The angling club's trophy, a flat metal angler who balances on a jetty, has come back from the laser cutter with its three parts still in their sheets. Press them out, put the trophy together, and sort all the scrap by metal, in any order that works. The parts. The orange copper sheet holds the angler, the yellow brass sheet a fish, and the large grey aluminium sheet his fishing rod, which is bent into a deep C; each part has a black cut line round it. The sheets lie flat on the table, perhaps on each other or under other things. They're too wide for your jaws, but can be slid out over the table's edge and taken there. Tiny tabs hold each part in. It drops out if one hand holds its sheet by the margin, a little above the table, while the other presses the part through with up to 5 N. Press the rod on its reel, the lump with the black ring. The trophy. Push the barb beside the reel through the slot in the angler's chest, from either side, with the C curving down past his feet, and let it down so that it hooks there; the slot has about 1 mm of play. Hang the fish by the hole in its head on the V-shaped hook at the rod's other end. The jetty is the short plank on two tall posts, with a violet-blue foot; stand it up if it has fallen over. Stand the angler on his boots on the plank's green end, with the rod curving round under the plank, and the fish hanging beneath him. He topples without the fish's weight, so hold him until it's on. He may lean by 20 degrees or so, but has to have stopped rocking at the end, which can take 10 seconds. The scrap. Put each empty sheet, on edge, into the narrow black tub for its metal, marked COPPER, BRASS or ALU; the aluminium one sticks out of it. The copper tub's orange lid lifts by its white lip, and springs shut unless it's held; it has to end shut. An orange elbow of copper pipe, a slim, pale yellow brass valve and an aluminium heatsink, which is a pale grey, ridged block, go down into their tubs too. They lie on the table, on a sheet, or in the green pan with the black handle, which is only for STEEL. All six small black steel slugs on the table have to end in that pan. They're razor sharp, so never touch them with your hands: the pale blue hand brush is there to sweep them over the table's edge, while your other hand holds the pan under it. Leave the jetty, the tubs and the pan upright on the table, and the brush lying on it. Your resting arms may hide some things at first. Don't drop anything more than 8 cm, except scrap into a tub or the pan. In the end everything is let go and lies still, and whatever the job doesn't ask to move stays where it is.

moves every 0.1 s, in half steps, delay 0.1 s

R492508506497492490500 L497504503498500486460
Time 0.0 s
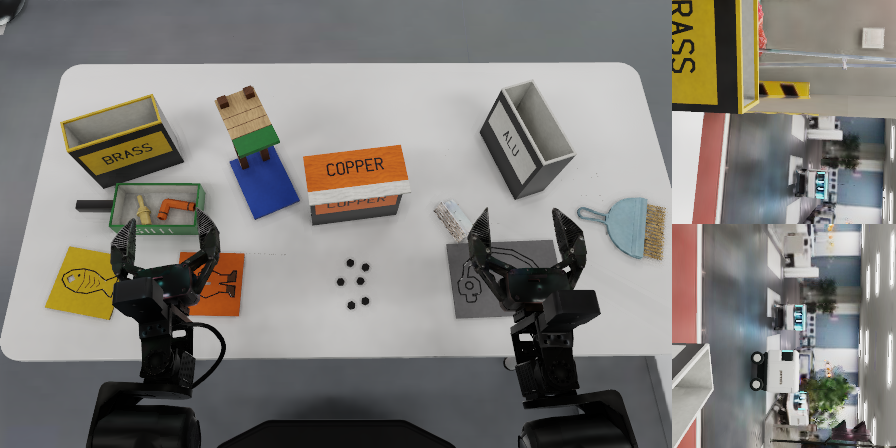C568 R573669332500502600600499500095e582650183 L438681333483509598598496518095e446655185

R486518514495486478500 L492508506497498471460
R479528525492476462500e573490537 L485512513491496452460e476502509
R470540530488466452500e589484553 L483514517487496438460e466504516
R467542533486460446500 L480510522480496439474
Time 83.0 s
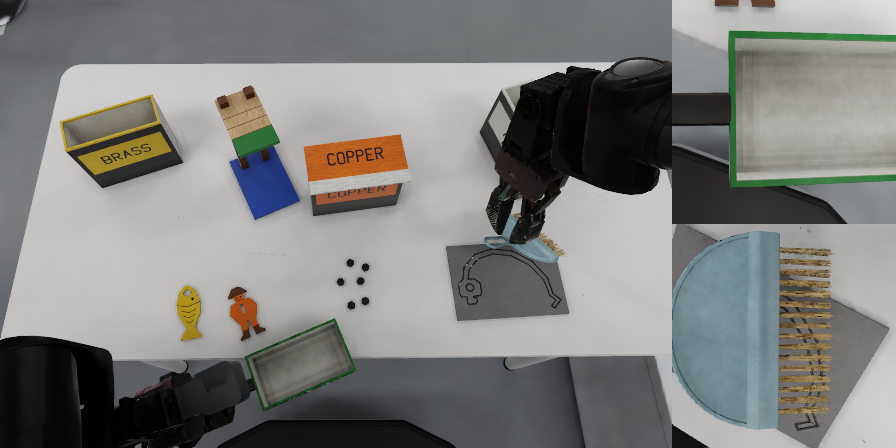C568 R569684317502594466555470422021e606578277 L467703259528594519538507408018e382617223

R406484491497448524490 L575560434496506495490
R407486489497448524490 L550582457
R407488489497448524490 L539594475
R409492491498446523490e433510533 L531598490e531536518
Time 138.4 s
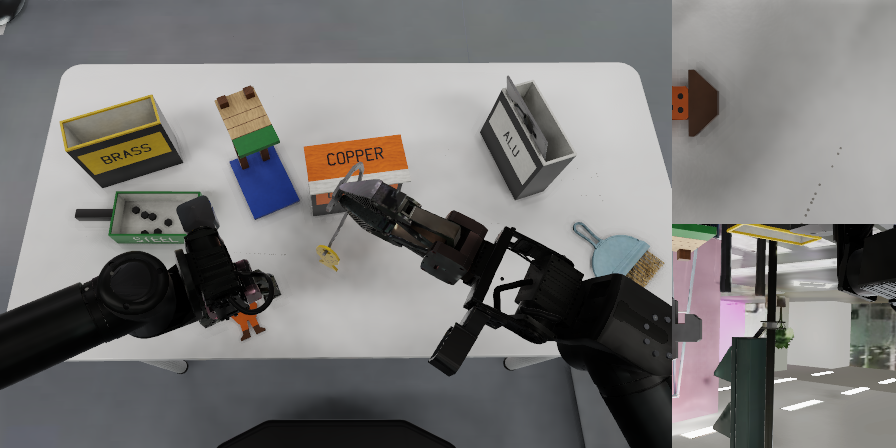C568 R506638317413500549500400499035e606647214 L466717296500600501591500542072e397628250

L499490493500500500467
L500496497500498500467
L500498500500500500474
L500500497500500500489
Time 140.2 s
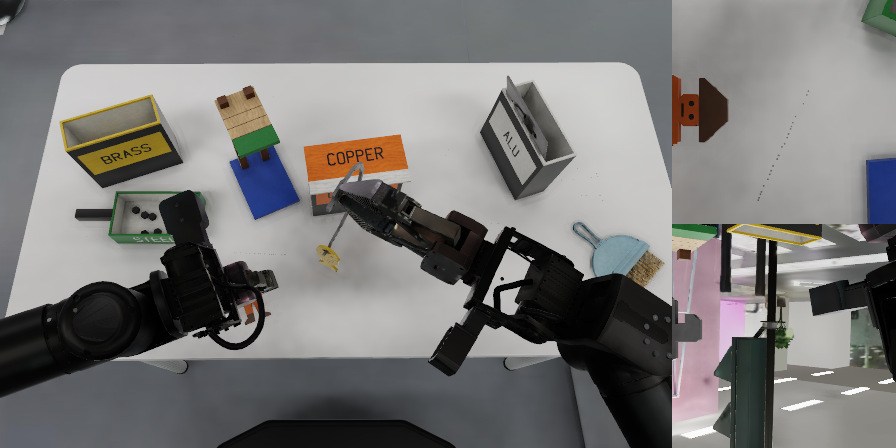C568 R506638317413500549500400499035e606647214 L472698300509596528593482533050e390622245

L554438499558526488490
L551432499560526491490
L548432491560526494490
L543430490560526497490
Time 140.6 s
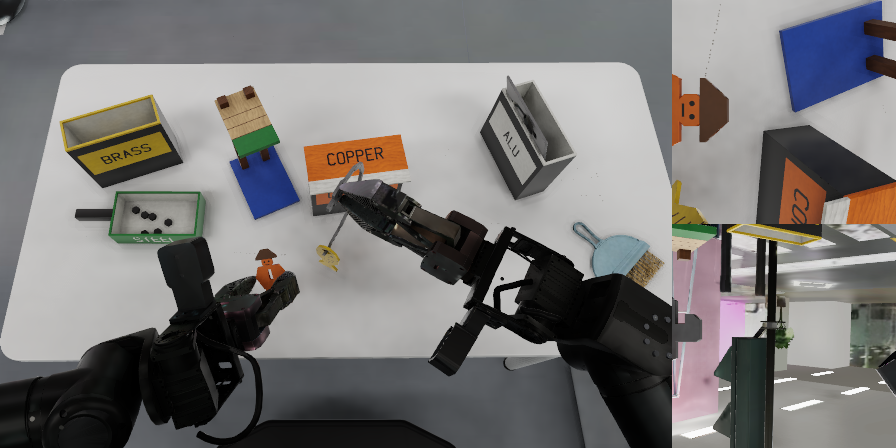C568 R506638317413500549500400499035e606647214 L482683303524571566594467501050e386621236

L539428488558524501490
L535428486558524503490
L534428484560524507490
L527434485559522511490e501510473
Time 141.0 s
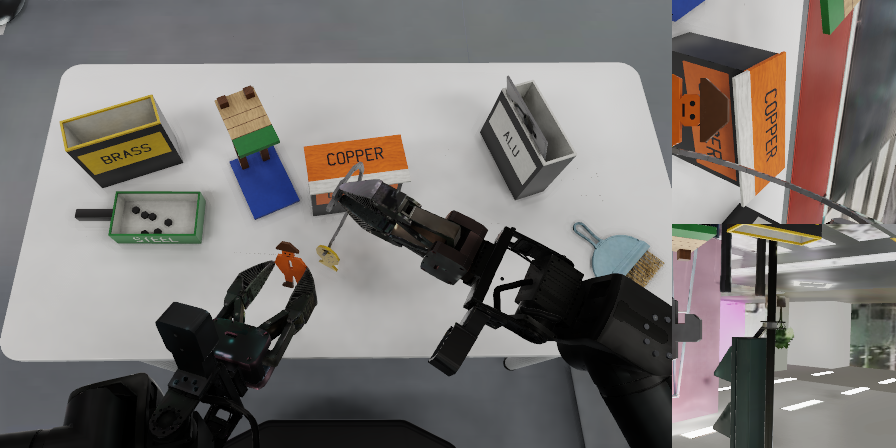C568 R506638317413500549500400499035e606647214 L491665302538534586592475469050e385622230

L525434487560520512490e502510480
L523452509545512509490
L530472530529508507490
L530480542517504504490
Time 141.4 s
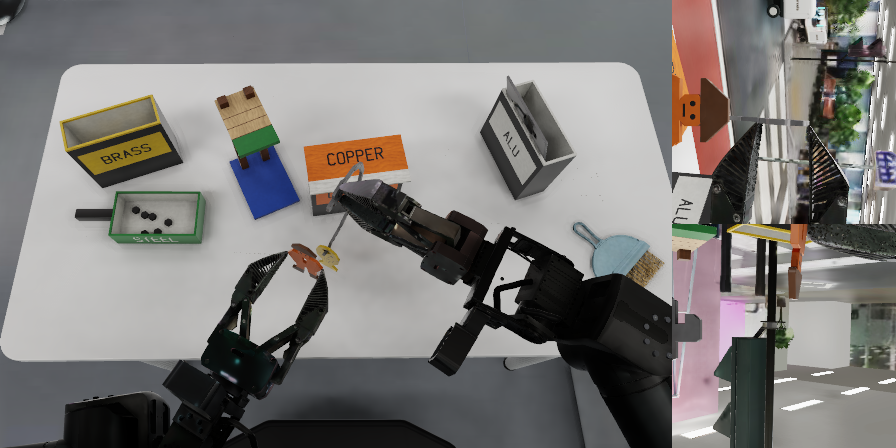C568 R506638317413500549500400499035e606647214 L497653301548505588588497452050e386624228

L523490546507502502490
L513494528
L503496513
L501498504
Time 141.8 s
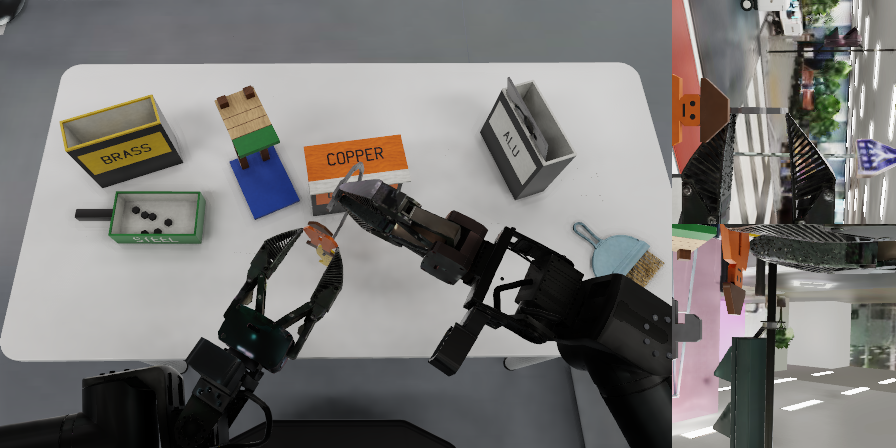C568 R506638317413500549500400499035e606647214 L501652307549501587587500451050e388628231

L501496504
L501496504
L500496503
L501498502
hold
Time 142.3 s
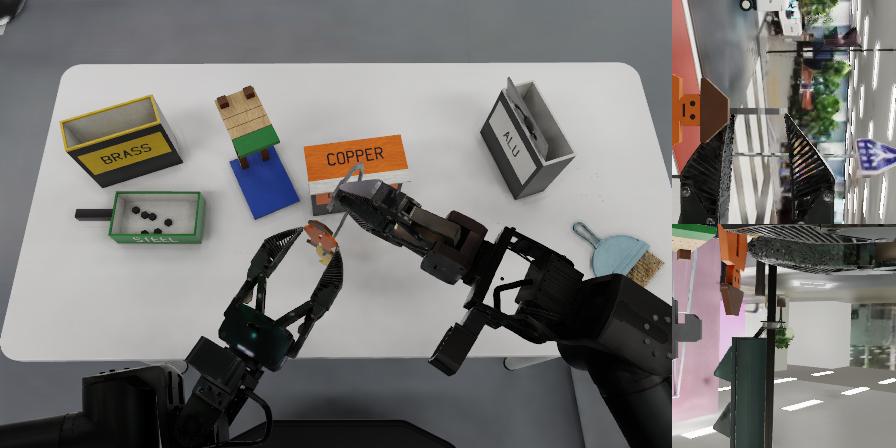C568 R506638317413500549500400499035e606647214 L501651308549501587587500451050e388627232

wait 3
L498482501
L501464502
L503448503502500496490
L503446503
L502460509
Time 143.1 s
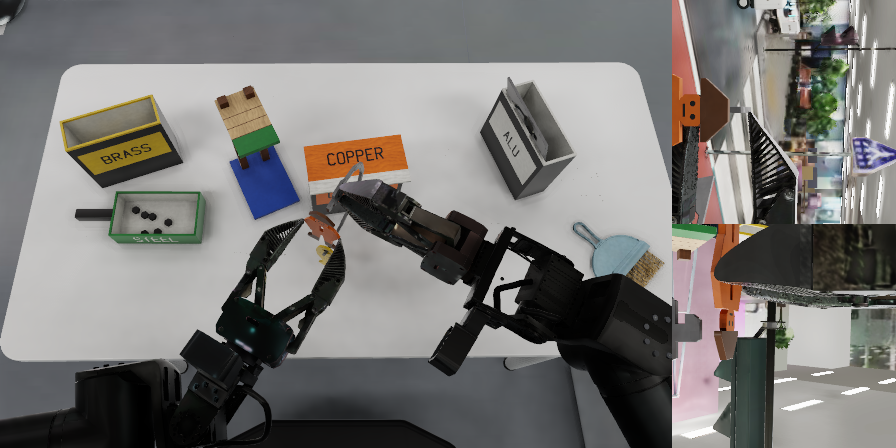C568 R506638317413500549500400499035e606647214 L501644308550501587587500450050e388626232

L506468513
L504484507
L501490502
hold
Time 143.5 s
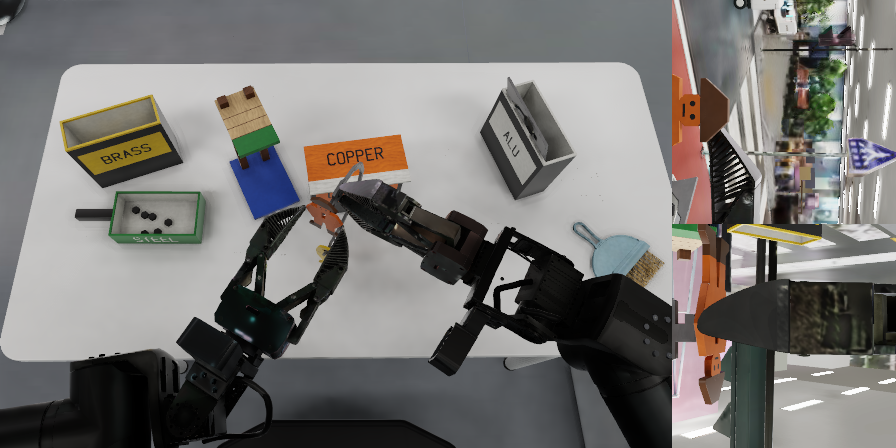C568 R506638317413500549500400499035e606647214 L502640310550500587587500450050e387625234

hold
L500498500
L502498499
L503500503
L505500506
L504500507
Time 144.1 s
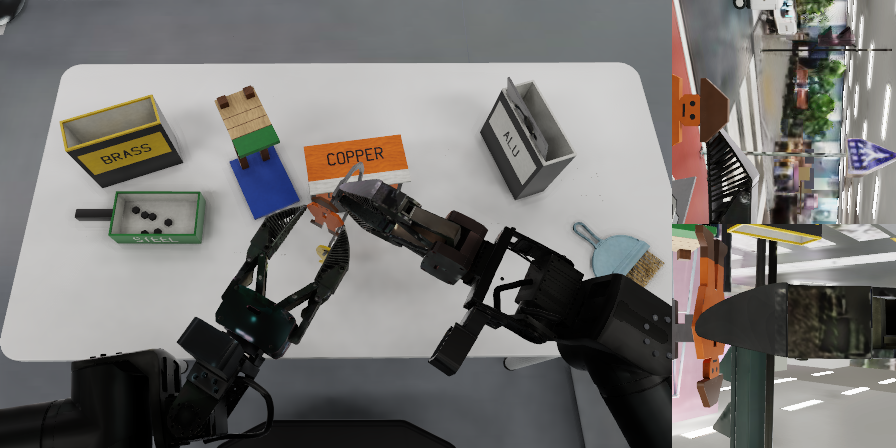C568 R506638317413500549500400499036e606647214 L502639310549500587587499451050e388625234

L504500507
L504502507
L505502509
L505502509
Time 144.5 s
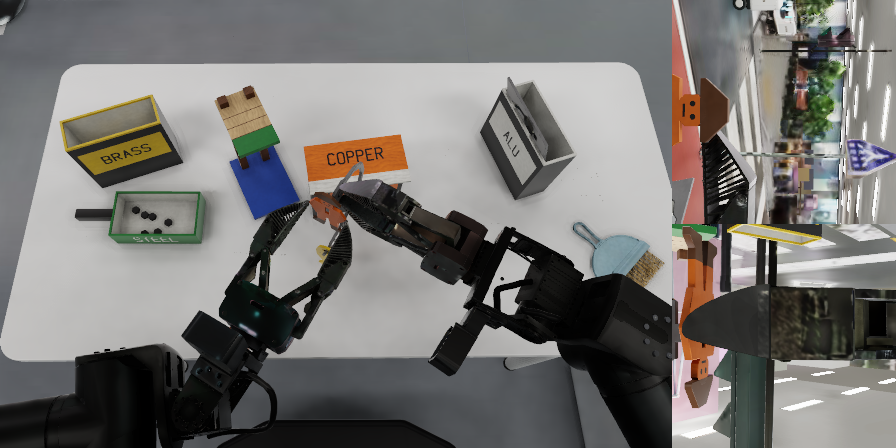C568 R506638317413500549500400499036e606647214 L503639312549500587587499451050e388626235

L504500507
L504500507
L505500509
L505500509
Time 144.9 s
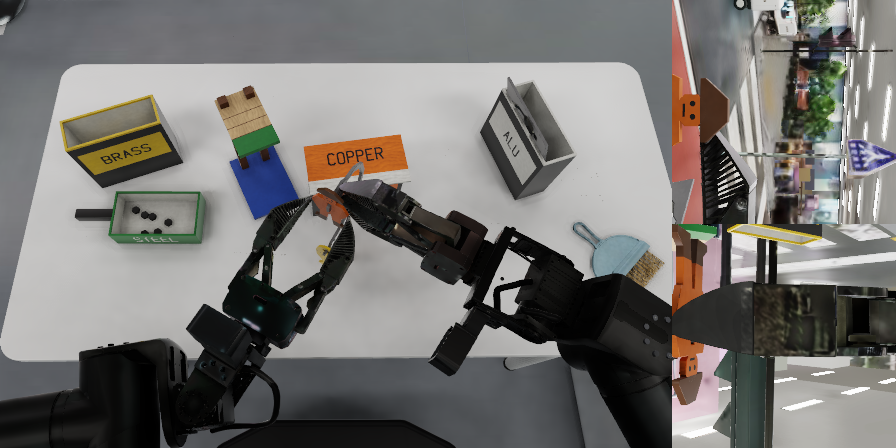C568 R506638317413500550500400499036e606647214 L504639313549500587587499451050e389626236

L505500509
L504500507
L504500507
L500500500
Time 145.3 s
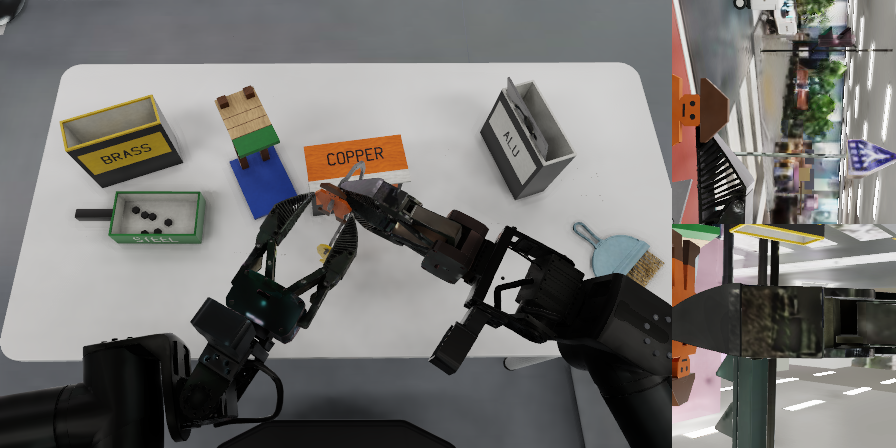C568 R506638318413500550500400499036e606647214 L505639314549500587587499451050e390627237

R496500495 L500500500
R496500495
R497500497
R497500497 L499494498
R497500497 L499486498
R499500498500500500520 L500486500
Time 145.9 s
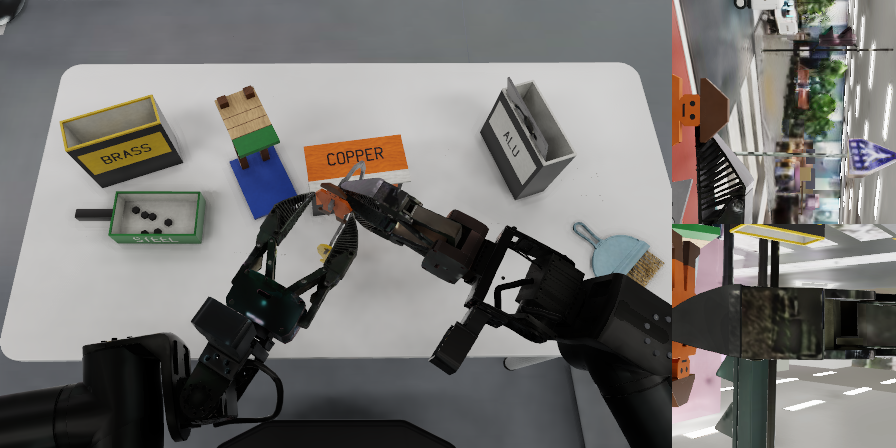C568 R506638317413500550500400499036e606647214 L505639314550501587587500450050e390627237

R499500498500500500520 L498490501
R501502502500500500516
R505502506500502500507
R505502506
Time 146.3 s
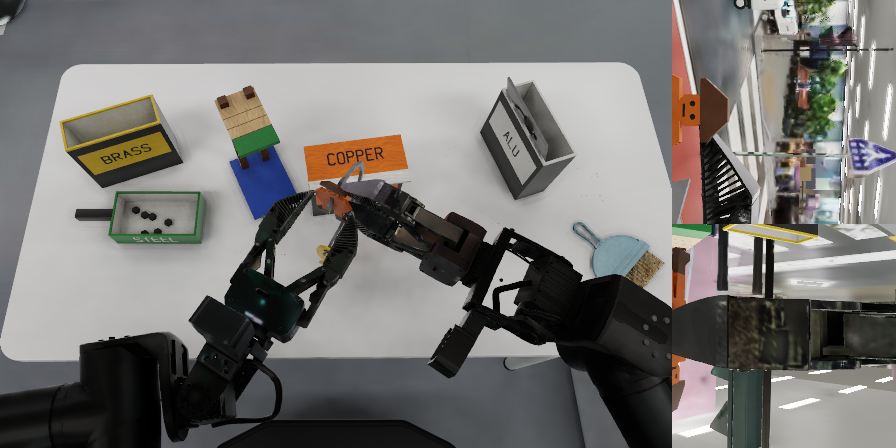C568 R505638316413499549500400499054e606647214 L505638314549501587587500451050e389626237

R504500505
hold
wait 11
R519500489
R537500479
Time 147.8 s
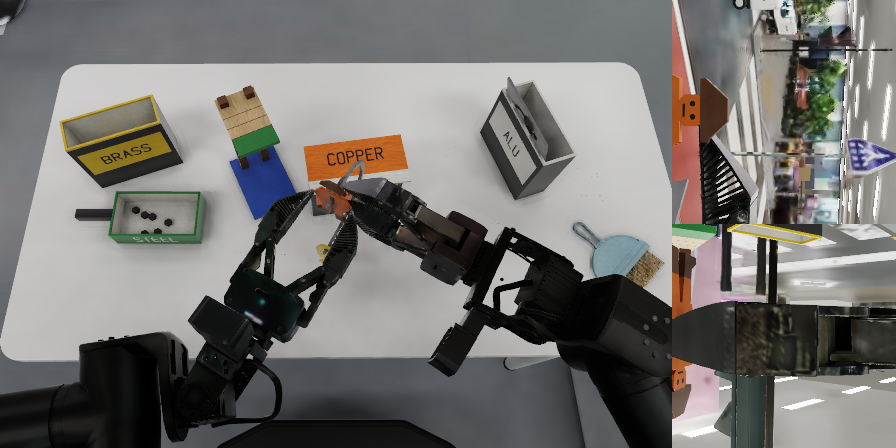C568 R507638317413499550500400499055e607646214 L505638314549500587587500451050e389626237

R552496475497500497500
R559490477493500495500
R542468509474504491500 L503502495500514500490
R521448540452508486500 L504502489500526500490
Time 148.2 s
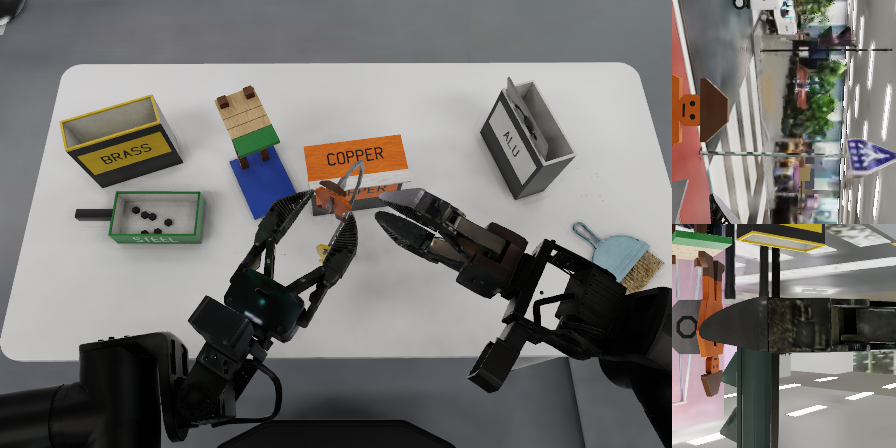C568 R517637314414505551498400506055e613641210 L505637314552500586586499448050e389625237

R498442528444502495500 L498506491500528503490
R485456507440496503500 L499504490500532500490
R478476490436492507500 L499504490500534500490
R477480482436490507500 L498508491500532503490
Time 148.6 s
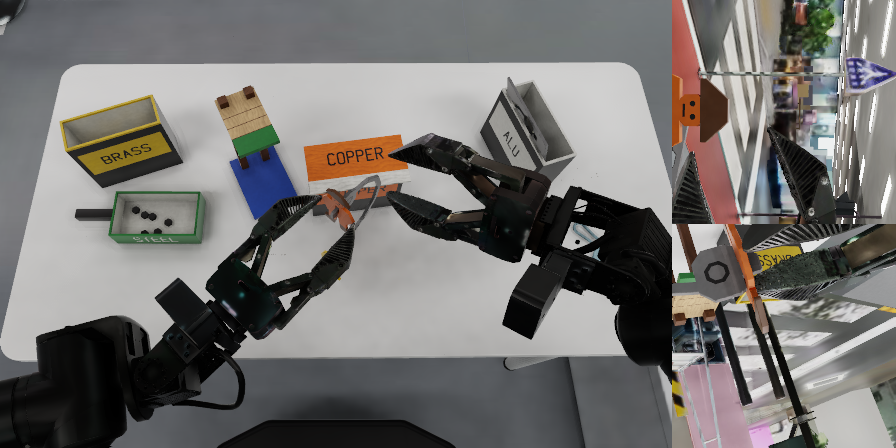C568 R518630319415529544497414550055e617637221 L506637310571500571571499429050e383617234

R479488476436486507500 L499504490501532502490
R481488471440486509500 L499502490501534502490
R484496469437486509500 L498504491500534500490
R484496466436484507500 L496504493500532500490
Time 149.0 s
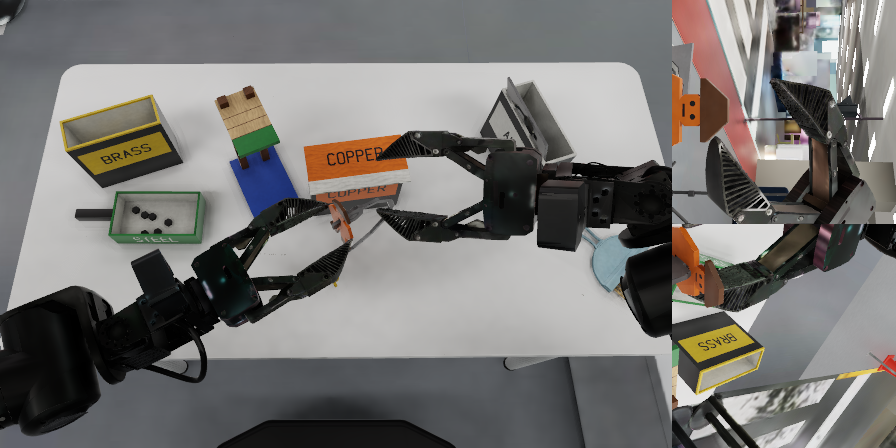C568 R514628313410539518495448585055e616636233 L507638306587500550550499413050e381612234

R487496466438482508500 L498506491501532502490
R489494465440482506500 L498504491501532502490
R492496475454486505500 L499502493500530500490
R496494483471490503500 L500502494500526500490
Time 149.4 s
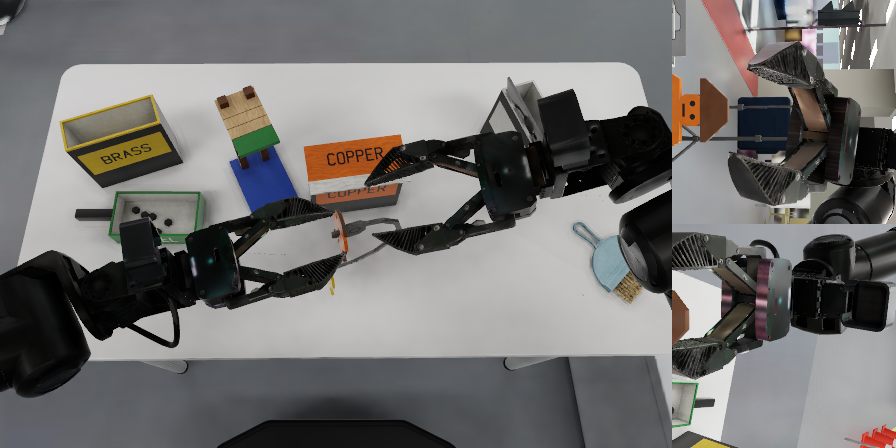C568 R512628305408536489485491598055e612635244 L508638303596500526526499404050e381611236

R498498491486494502500 L500502500500512500490
L500502506
hold
hold
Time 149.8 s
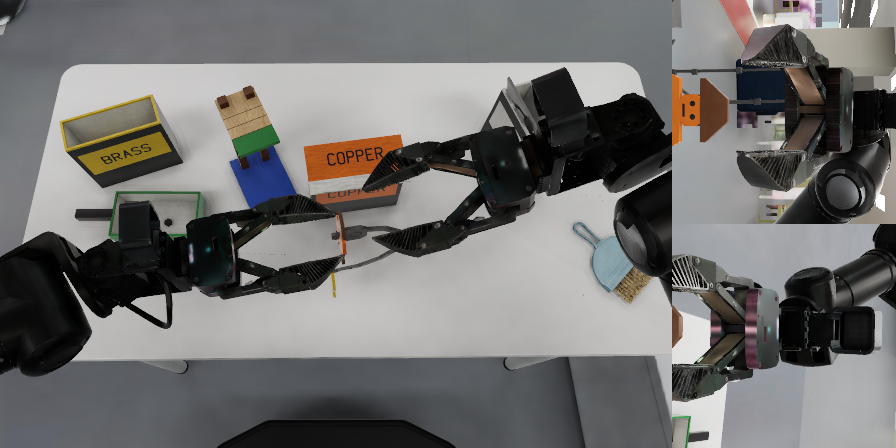C568 R512628304408534483482500598055e611634247 L508638302598500518518500402050e382612238

hold
hold
hold
hold
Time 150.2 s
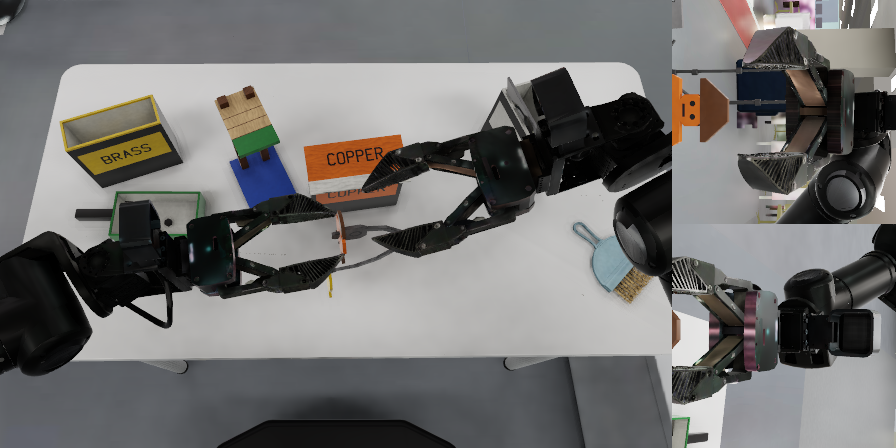C568 R512628303408534483481500598055e611634247 L508638303598500518518500402050e382612238

hold
hold
hold
hold
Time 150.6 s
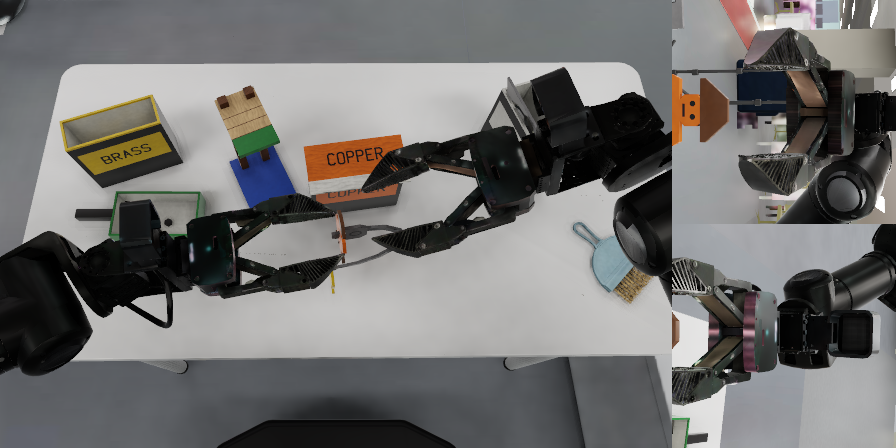C568 R512628303408534482481500598055e611634247 L508638303598500518518499402050e382612238

hold
hold
hold
hold
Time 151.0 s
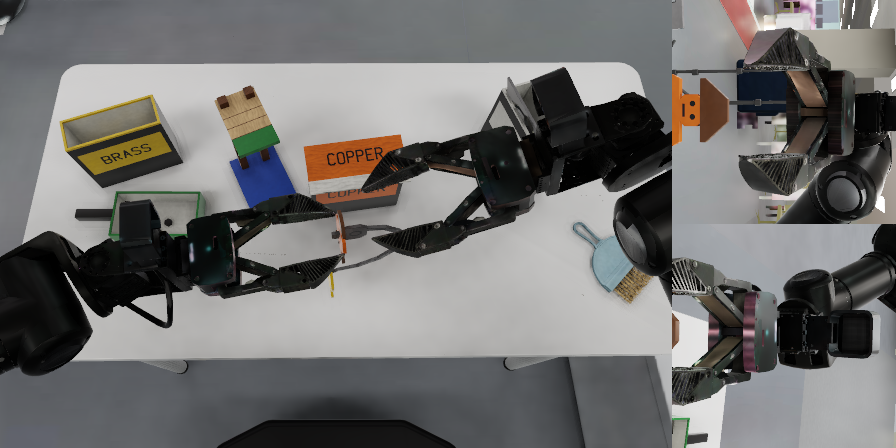C568 R512628303408534482481500598055e611634247 L508638303598500518518499402050e382612238

hold
hold
hold
hold
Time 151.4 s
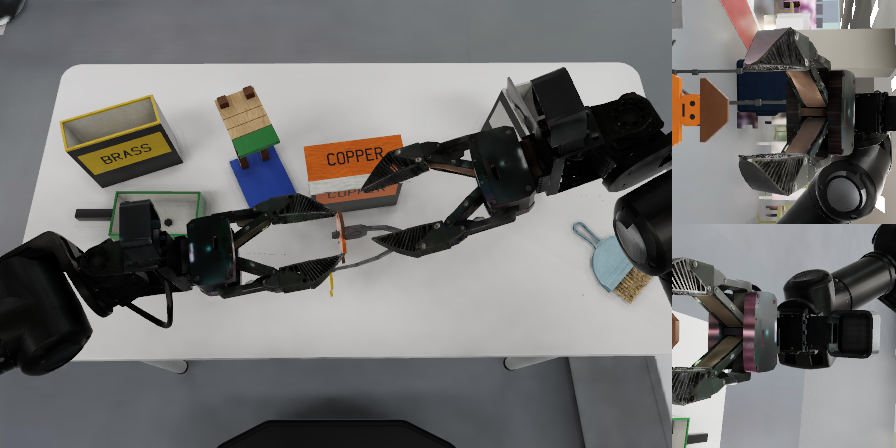C568 R512628303408534482481500598055e611634247 L508638303598500518518499402050e382612238

hold
hold
hold
hold
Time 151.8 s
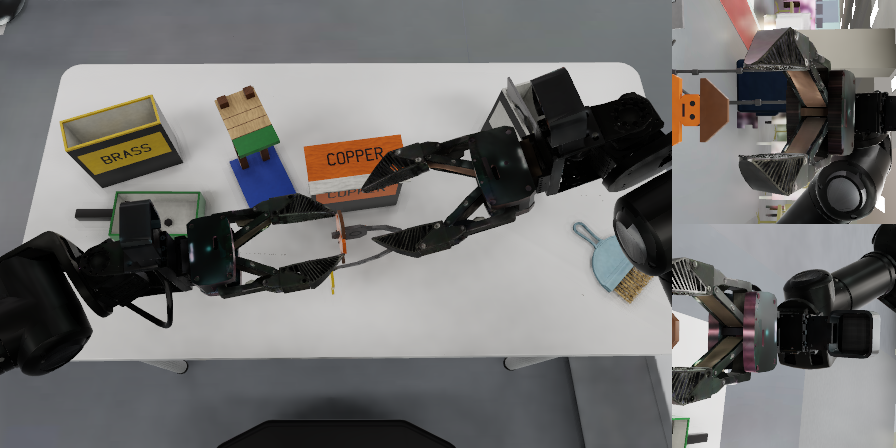C568 R512628303408534482481500598055e611634247 L508638303598500518518499402050e382612238

hold
hold
hold
hold
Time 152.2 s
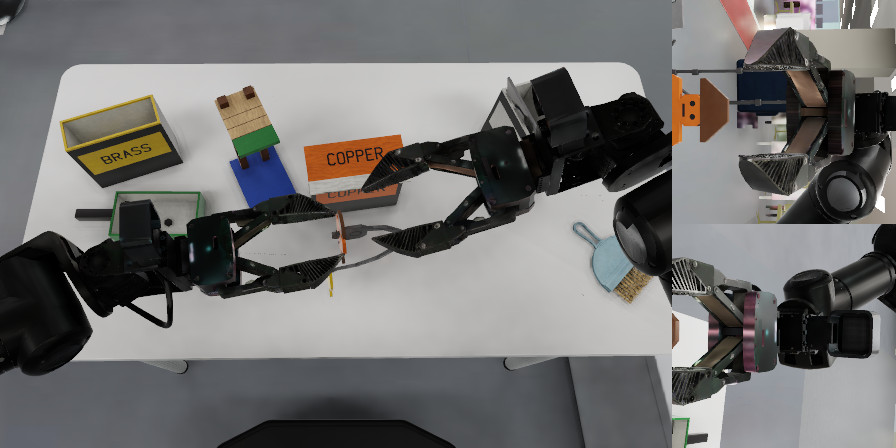C568 R512628303408534482481500598055e611634247 L508638303598500518518499402050e382612238

hold
hold
hold
hold
hold
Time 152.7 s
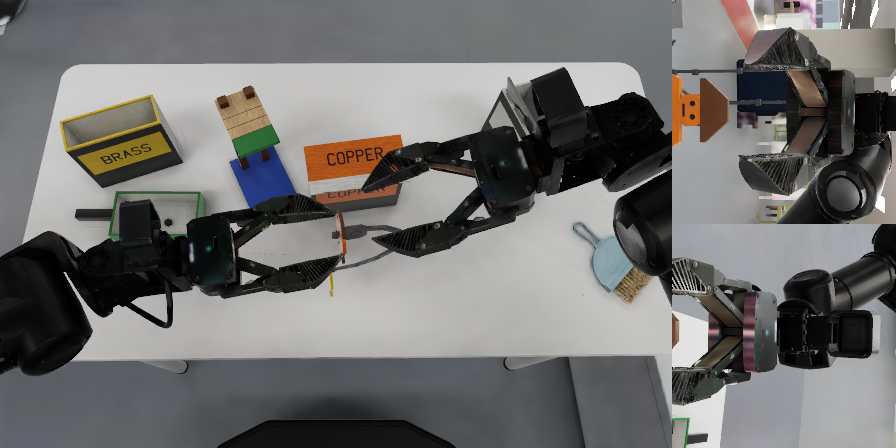C568 R512628303408534482481500598055e611634247 L508638303598500518518499402050e382612238

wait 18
R487512498
R476522497
R471524493
R471518493
R472514492
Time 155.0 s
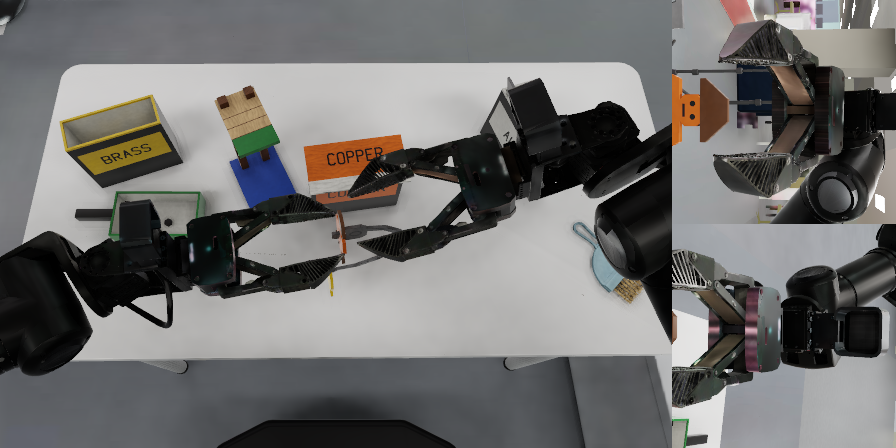C568 R507631303408534483481500598055e609636247 L508638303598500518518499402050e382612238

R475512492
R486506496499500498467
R496502498499500498467
R500500500502500499475
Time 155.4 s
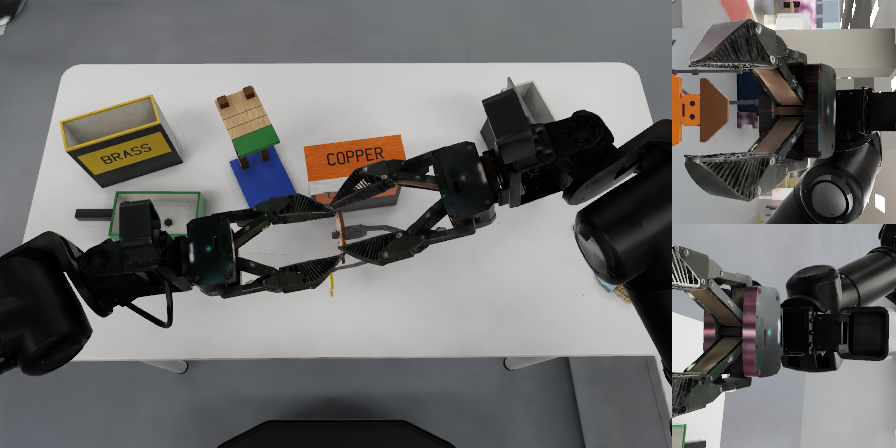C568 R503633302408534482481501598041e607637247 L508638303598500518518499402050e382612238

R500500500502500499489
R500500500500500500489
R500500500500500500489
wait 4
L500500500500500500519
L500500500500500500519
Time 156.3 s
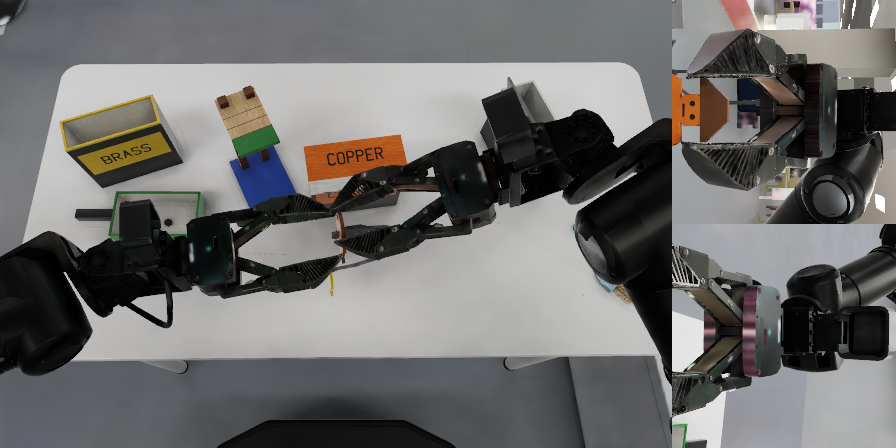C568 R503633302408534482481501598034e607637248 L508639303598500518518499402051e382612238

L500500500500500500515
L500500500500500500507
hold
hold
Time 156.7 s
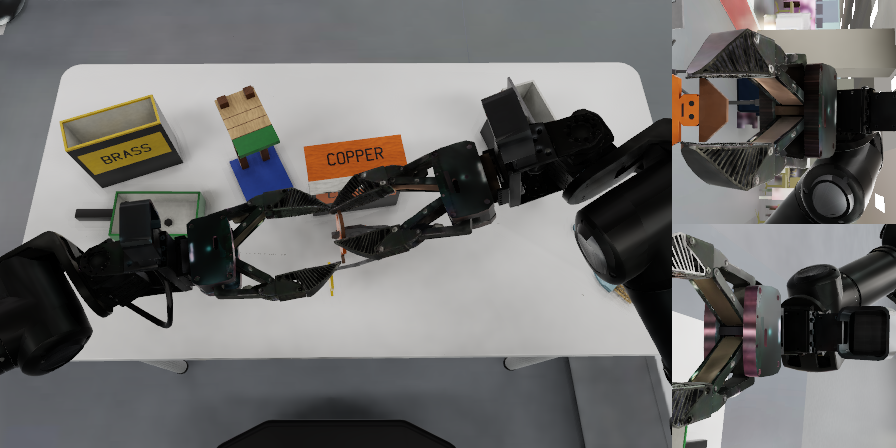C568 R503633302408534482481501598034e607637248 L508638303598500518518499402067e382612238

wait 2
L478500495
L457500492
L440512488498496501500
L436520483498492501500
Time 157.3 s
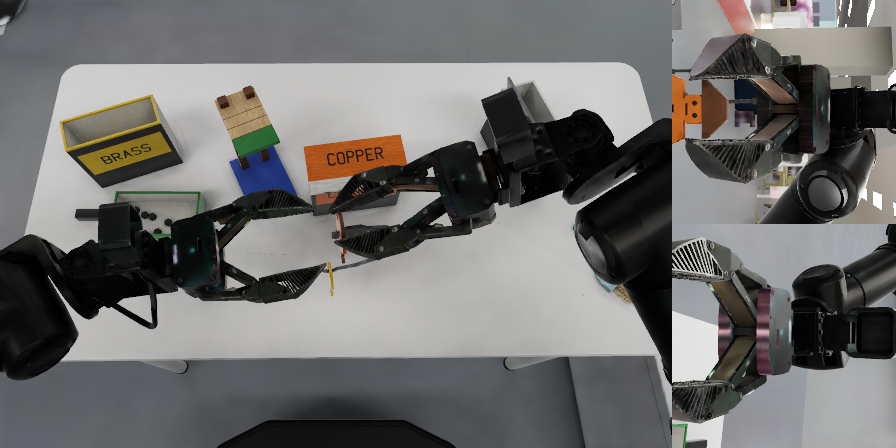C568 R503633302408534482481501598034e607637248 L502637302598499518518500402068e380609235

L433546473500480500500
L433564465500470500500
R492500512500514500490 L436582455496466498500
R484502524500526500490 L437582454497462497500
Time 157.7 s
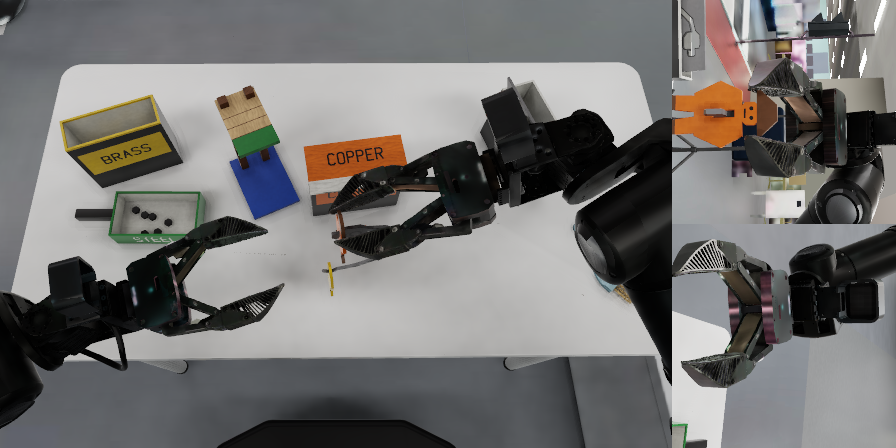C568 R503633303408535484484501599034e607638247 L488645297594497535535502406068e377605226

R479500525501530502490 L436588452496460498500
R476500531501534502490 L437588451496462498500
R475500529500534500490 L439586452499462498500
R475500529500534500490 L439584452499462498500
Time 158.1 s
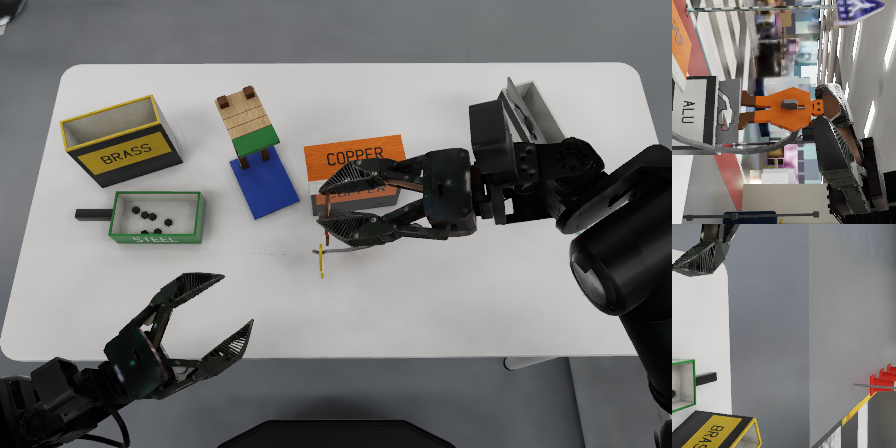C568 R499634310407535507508501600034e603642244 L475660289579494561561502421068e378609221

R476498531501536502490 L437584451499462498500
R476498531501534502490 L439584452499462498500
R476498531501534502490 L440582454499462498500
R473500530501534502490 L439580455499462498500e540568448
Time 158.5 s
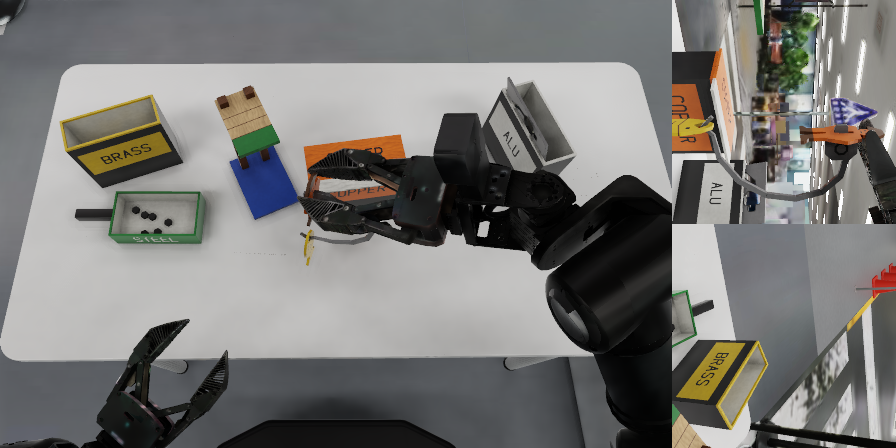C568 R495635318412535532535500594034e593649242 L462676280558492581582501442068e383621217

R471500527500534503490 L451564463499470498500e537554451
R471500527500534503490 L460550471500476500500
R471498527501534502490e431518498 L477526485501488502500
R471500527500534500490e432514500 L492510494
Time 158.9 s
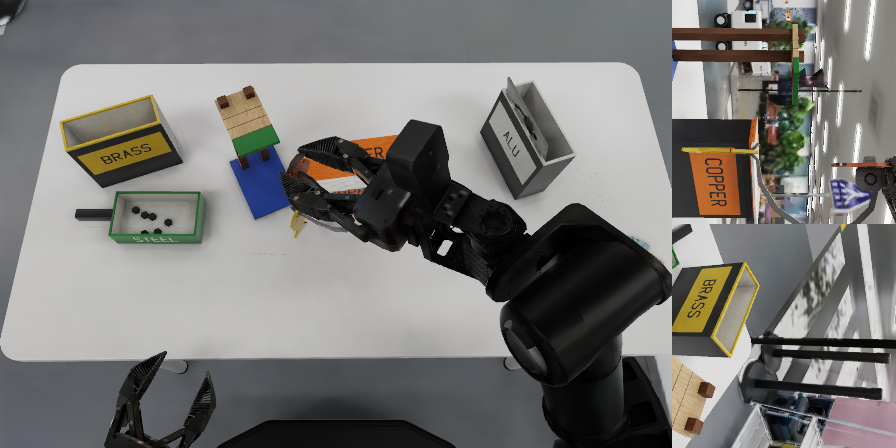C568 R490636326425535556559500580034e578655240 L453687274540490591591500459068e390632210

R469500526498532501490 L494502500
R468498527500532503490
R471504527498532501490
R469508526498534501490
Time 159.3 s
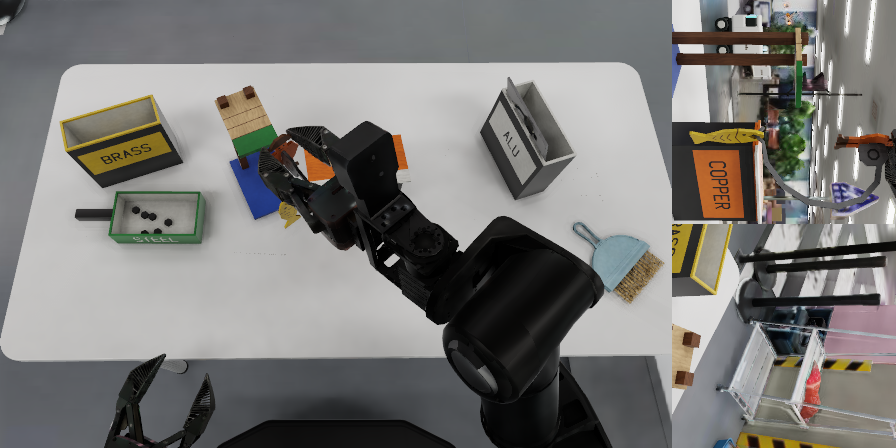C568 R486636333442534574579500562034e563657240 L453687274540490591592500460068e390632209

R471506524500530500490
R477506525500526500490
R484502516500512500490
R491502502e504494515
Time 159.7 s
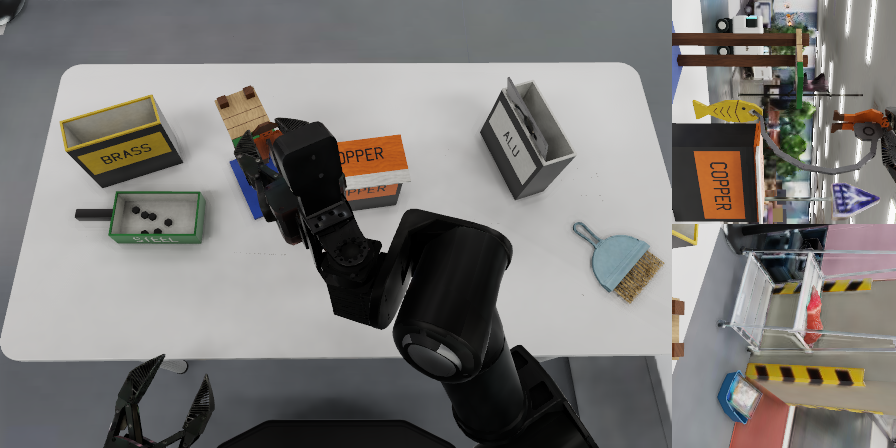C568 R481637338458534584590500544034e558656242 L452687274540491591592500460068e390632209

hold
hold
hold
hold
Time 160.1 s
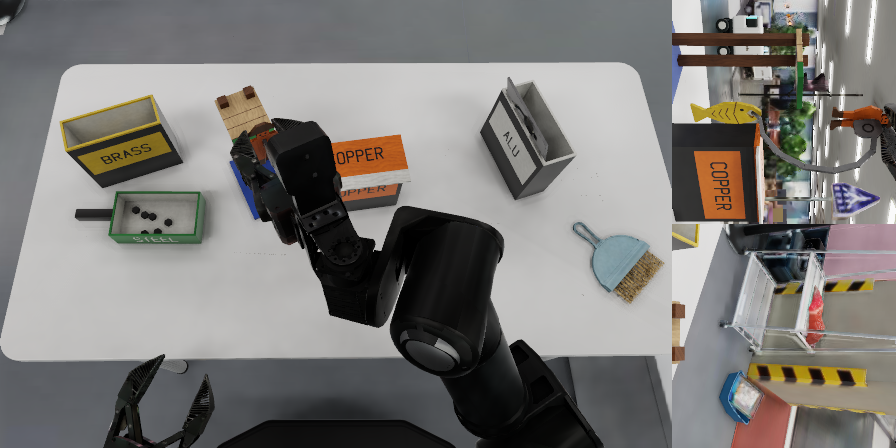C568 R481637338459535584590500544034e559655244 L452688274540491591592500460068e390632209

hold
hold
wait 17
R495502512
R489506525
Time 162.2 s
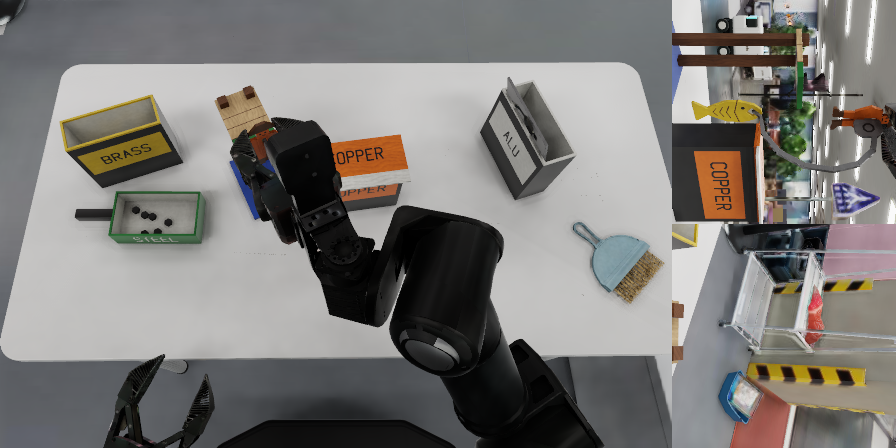C568 R481637338459534584590500544034e559655245 L452688274540491591592500460068e390632209

R487508534
R484510537e522480542
R484510540e527478548
R488516542
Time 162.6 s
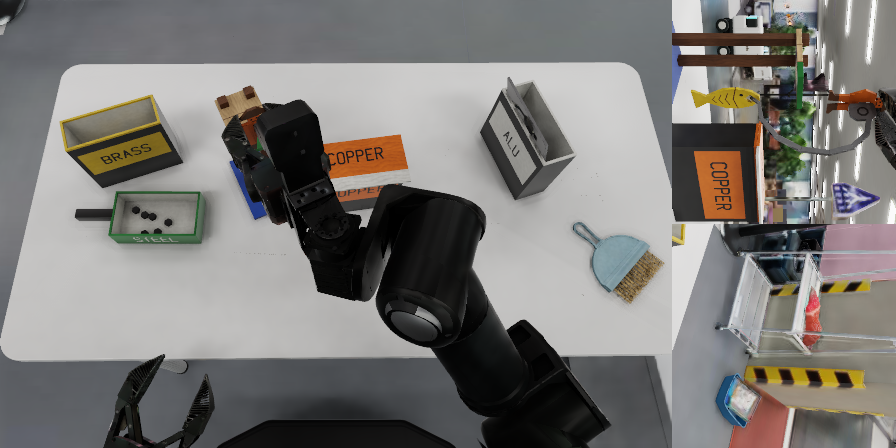C568 R477638345458534584590501544034e561653250 L452688274540491591592500460068e390632209

R488516529
R491518521
R492518515e529484525
R495520512e536480530
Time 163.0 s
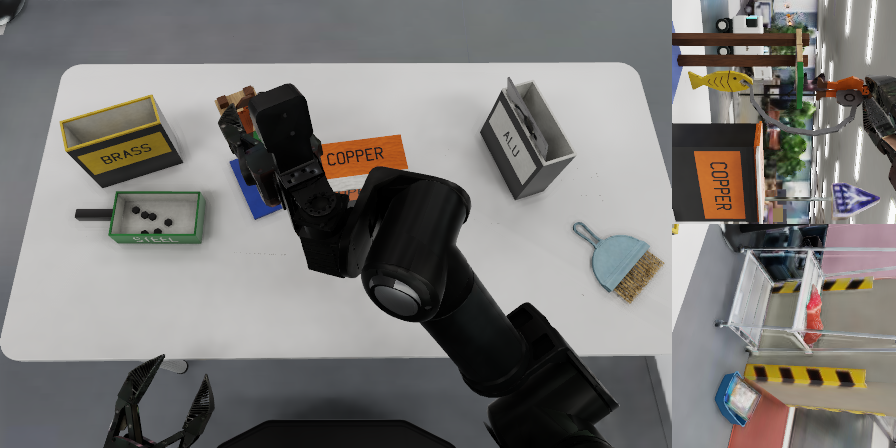C568 R475641351458534584590501544034e563650254 L452688274540491591592500460068e390632209

R501514510
R498504501
hold
hold
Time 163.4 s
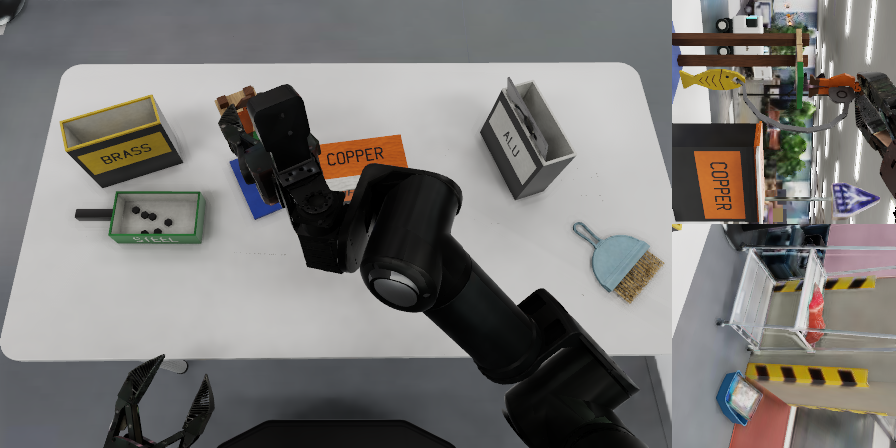C568 R475644352459534584590500544034e567648257 L452688274540491591592500460068e390632209

hold
hold
hold
hold
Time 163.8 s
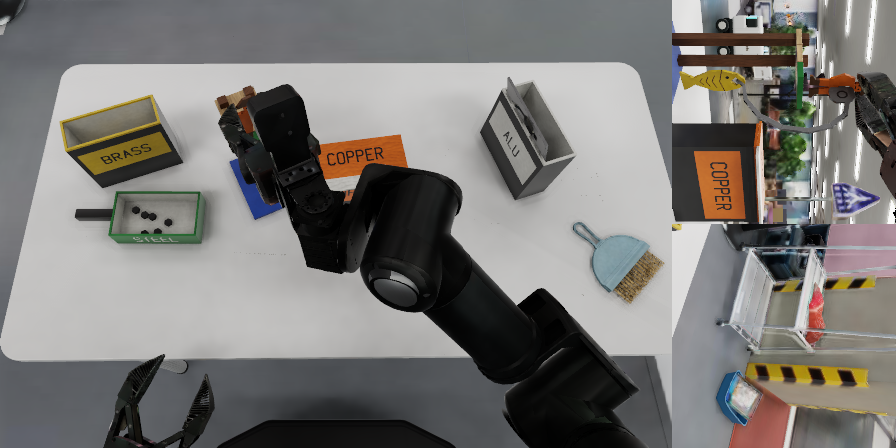C568 R475644352459534584590500544034e567648257 L452688274540491591592500460068e390632209

hold
hold
hold
hold
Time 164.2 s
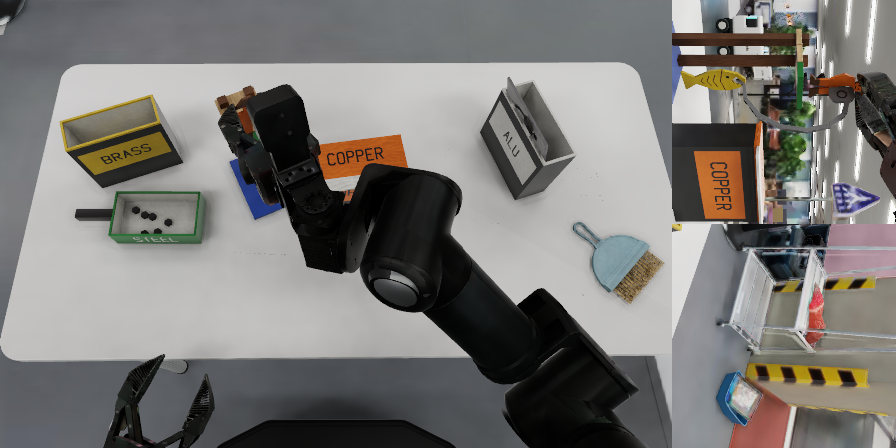C568 R475644352459534584590500544034e567648257 L452688274540491591592500460068e390632209

hold
hold
hold
hold
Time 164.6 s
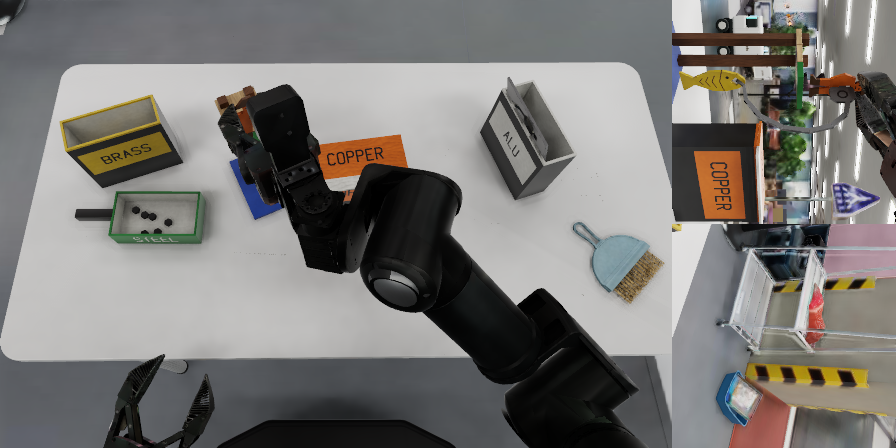C568 R475644352459534584590500544034e567648257 L452688274540491591592500460068e390632209

hold
hold
hold
hold
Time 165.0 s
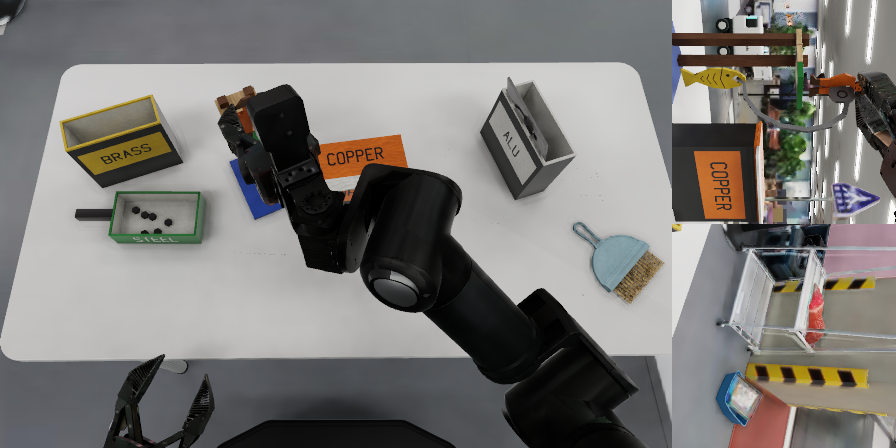C568 R475644352459534584590500544034e567648257 L452688274540491591592500460068e390632209

hold
hold
hold
hold
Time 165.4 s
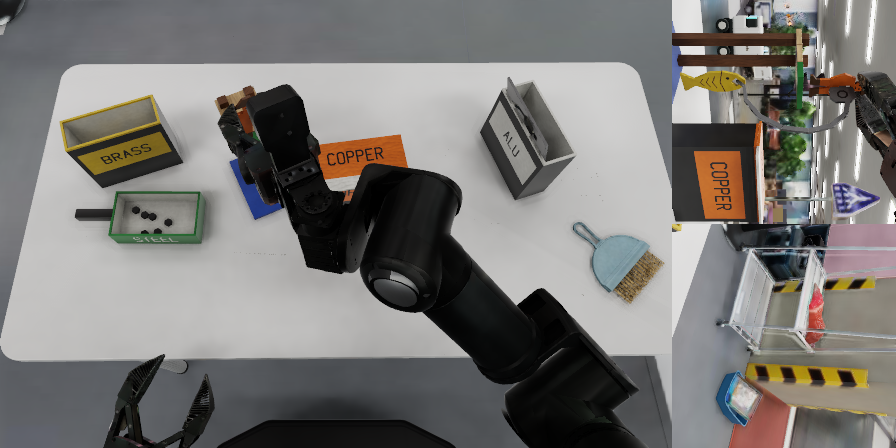C568 R475644352459534584590500544034e567648257 L452688274540491591592500460068e390632209

hold
hold
hold
hold
